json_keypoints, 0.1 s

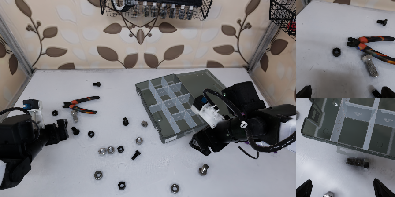R 287 -194 87, 36 33 -87, 57 -82 -8, 86. L 363 313 62, 85 11 -52, 15 -99 5, 94. Camera 10 -13 571, 68 -2 -74, -3 -100 0
{"right": {"points": [243.1, -234.2, 191.9, 256.5, -150.6, 91.6, 316.7, -237.5, 83.2]}, "left": {"points": [260.9, 300.4, 123.8, 371.6, 257.1, 64.4, 354.0, 369.7, 59.2]}}

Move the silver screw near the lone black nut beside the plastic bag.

{"right": {"points": [265.8, -227.0, 197.0, 288.3, -158.1, 87.6, 333.2, -254.6, 87.8]}, "left": {"points": [260.9, 300.4, 123.9, 371.7, 257.2, 64.6, 354.1, 369.7, 59.4]}}
